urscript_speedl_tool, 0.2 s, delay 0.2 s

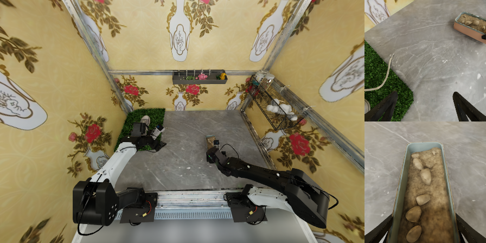R 219 733 316, 4 72 69, 100 -6 1, 81. L -149 633 370, 53 71 46, 66 -1 -75, 92. Camera 789, -1 77 64, 100 1 0

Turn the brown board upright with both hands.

speedl(in_tool([0.003, 0.000, 0.003, 0.00, 0.00, 0.00]), a=5) # right
rq_move(50) # right
speedl(in_tool([0.000, 0.000, 0.000, 0.00, 0.00, 0.00]), a=5) # left
rq_move(0) # left
